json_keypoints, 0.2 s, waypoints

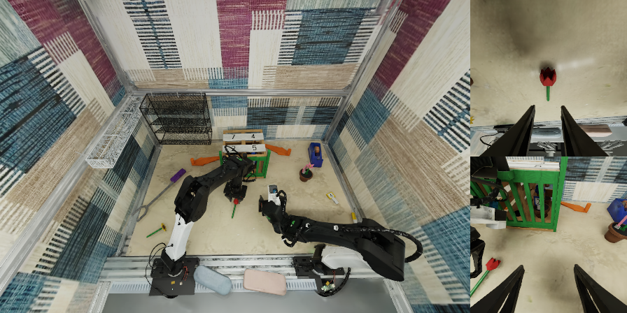R 269 -116 113, 90 8 -43, 9 -100 1, 73. L 273 47 70, -22 5 -97, -25 -97 0, 37. Camera -124 30 897, 64 1 -77, -1 -100 -2
{"right": {"points": [161.0, -125.2, 164.2, 264.6, -69.1, 112.3, 273.4, -162.1, 113.3]}, "left": {"points": [299.4, 40.3, 186.4, 265.9, 18.8, 69.6, 280.3, 74.4, 69.4]}}

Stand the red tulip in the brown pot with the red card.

{"right": {"points": [160.8, -125.2, 164.3, 264.6, -68.8, 112.8, 273.3, -162.6, 113.9]}, "left": {"points": [297.5, 42.1, 187.0, 263.7, 22.5, 70.0, 278.0, 77.4, 70.4]}}
